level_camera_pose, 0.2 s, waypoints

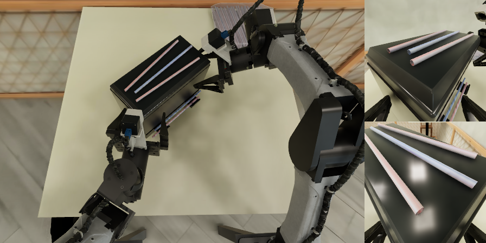R 54 494 355, -93 37 -4, -4 1 100, 93. L -80 488 216, 11 9 99, 99 1 -11, 93. Camera 660, 2 92 38, 100 -3 0
R514623339407537496496501600093 L480622304511509599599501489093

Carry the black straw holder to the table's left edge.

R499617334405523481482505598093 L483617303507499600600494493093
